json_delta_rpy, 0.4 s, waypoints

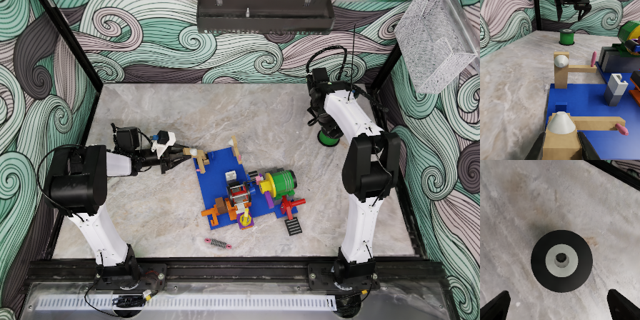R 477 -313 115, 27 -44 -86, -85 -53 0, 90. L 372 169 88, 28 -94 -22, -96 -29 0, 30. Camera -90 0 890, 48 -1 -88, 0 -100 1

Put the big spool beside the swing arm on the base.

{"right": {"position": {"x": 2.0, "y": -6.0, "z": -12.0}, "rotation": {"roll": 0.1, "pitch": 0.7, "yaw": 0.0}, "grip": 0.97}, "left": {"position": {"x": -1.9, "y": 1.6, "z": -9.6}, "rotation": {"roll": 1.1, "pitch": 2.2, "yaw": 1.2}, "grip": 0.01}}
